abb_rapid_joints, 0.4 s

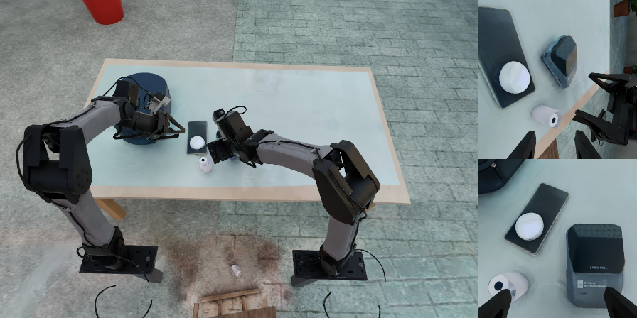R joints 45 106 71 -15 8 10, 356 18 104, 54 36 -76, 53 -85 -3, 92. L joints -2 104 73 -40 52 -7, 377 167 137, 17 -79 -59, -15 -61 78, 39. Camera -132 -27 843, 51 -1 -86, 2 -100 2
T_ROB_R: MoveAbsJ [45.0,105.5,71.2,-14.6,7.8,10.1], vmax, fine, tool0;
T_ROB_R: g_MoveTo 91.6;
T_ROB_L: MoveAbsJ [-2.0,103.9,73.1,-39.9,52.3,-7.5], vmax, fine, tool0;
T_ROB_L: g_MoveTo 38.9;

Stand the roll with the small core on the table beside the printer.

T_ROB_R: MoveAbsJ [52.4,111.7,82.3,-29.7,12.6,19.1], vmax, fine, tool0;
T_ROB_R: g_MoveTo 86.2;
T_ROB_L: MoveAbsJ [3.4,100.0,75.5,-52.6,54.8,2.6], vmax, fine, tool0;
T_ROB_L: g_MoveTo 40.0;
